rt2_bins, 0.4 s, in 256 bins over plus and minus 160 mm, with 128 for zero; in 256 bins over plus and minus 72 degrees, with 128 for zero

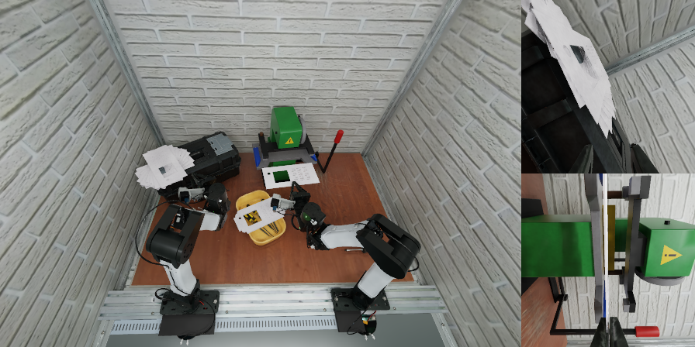R 387 -85 197, 99 14 0, 0 0 100, 2. L 417 325 203, 69 72 2, 30 -31 90, 31. Camera -105 83 900, 62 -3 -79, -2 -100 3

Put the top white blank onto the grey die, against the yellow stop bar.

0 128 128 128 128 128 128 255 128 128 128 128 128 128 172
